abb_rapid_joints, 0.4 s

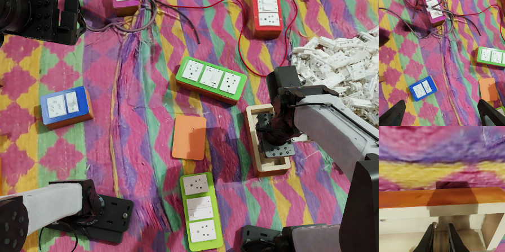R joints 16 92 49 -49 -3 89, 228 -156 24, -5 3 -100, -96 -29 4, 21. L joints 13 77 99 -83 6 11, 278 276 323, 50 1 -87, 0 -100 -1, 95. Camera 12 -6 704, 32 6 -94, 19 -98 0
T_ROB_R: MoveAbsJ [15.8,92.5,48.8,-48.8,-2.7,89.2], vmax, fine, tool0;
T_ROB_R: g_MoveTo 20.6;
T_ROB_L: MoveAbsJ [12.8,76.5,98.7,-82.9,6.0,11.3], vmax, fine, tool0;
T_ROB_L: g_MoveTo 94.6;

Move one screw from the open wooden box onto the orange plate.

T_ROB_R: MoveAbsJ [16.1,92.3,48.3,-46.6,-2.8,88.9], vmax, fine, tool0;
T_ROB_R: g_MoveTo 19.9;
